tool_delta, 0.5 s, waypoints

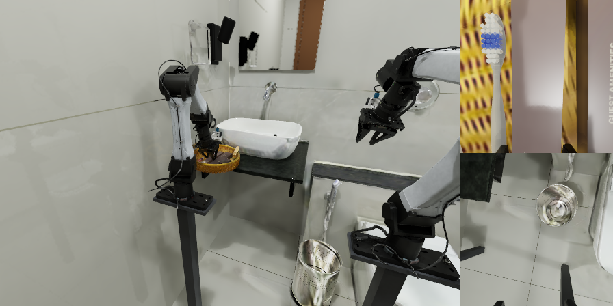R 426 204 613, -6 90 43, 96 17 -22, 39. L -92 402 927, 16 95 27, 87 0 -49, 37. Camera 429, 0 38 93, 100 0 0

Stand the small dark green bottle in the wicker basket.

R500500500500500500501 L514503460500499500500
